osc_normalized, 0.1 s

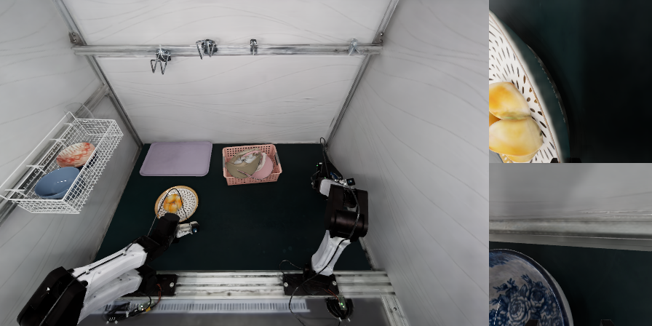R 393 -487 51, 34 -61 -72, -94 -14 -32, 37. L 237 250 32, 71 6 -70, -70 -4 -71, 4. Camera -126 -53 883, 64 -1 -77, -1 -100 0

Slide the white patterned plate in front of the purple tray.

[0.000, 0.000, 0.000, 0.000, 0.000, 0.000, 0.18, -0.009, 0.001, -0.015, 0.002, 0.018, -0.006, 1.00]
